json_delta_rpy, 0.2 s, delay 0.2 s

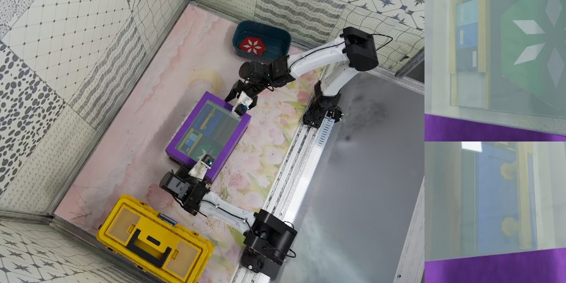R 317 -105 105, 47 49 -73, 86 -8 50, 45. L 343 198 103, 38 -53 -76, -87 8 -49, 46. Camera 158 376 1189, 14 -28 -95, -89 -45 0

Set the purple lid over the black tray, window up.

{"right": {"position": {"x": 0.6, "y": -0.4, "z": -8.3}, "rotation": {"roll": 0.0, "pitch": 0.1, "yaw": -0.3}, "grip": 0.52}, "left": {"position": {"x": 1.5, "y": 0.1, "z": -8.2}, "rotation": {"roll": 0.0, "pitch": 0.2, "yaw": -0.2}, "grip": 0.52}}
